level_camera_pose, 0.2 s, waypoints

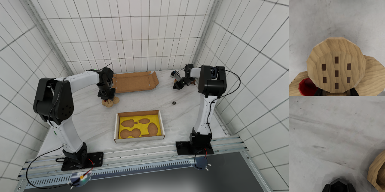R 259 657 680, -36 85 38, 73 1 68, 20. L -239 598 497, -1 98 17, 100 1 -3, 28. Camera 675, 0 75 66, 100 0 0
R565664420464585538573501568020 L440649374499598517600501497028

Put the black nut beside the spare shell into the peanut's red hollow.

R565664420464585538573501568012 L449648377497598520599501512017
